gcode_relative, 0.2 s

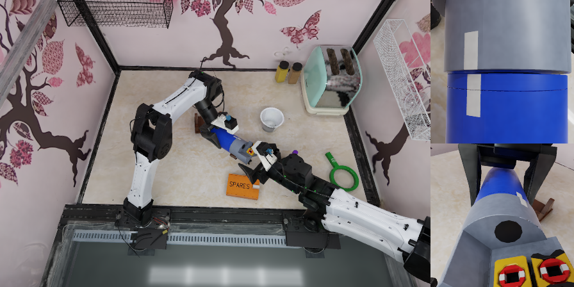R 189 -78 166, 63 70 -33, 75 -66 4, 94. L 265 11 141, -51 -48 -71, -74 67 8, 64. Camera -130 20 875, 46 3 -89, 3 -100 -2

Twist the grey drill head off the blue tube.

T1 G91 G1 X4.5 Y6.1 Z-2.7 A-0.3 B0.3 C-0.1 S94.0
T2 G91 G1 X0.0 Y0.0 Z0.0 A0.0 B0.0 C0.0 S22.7
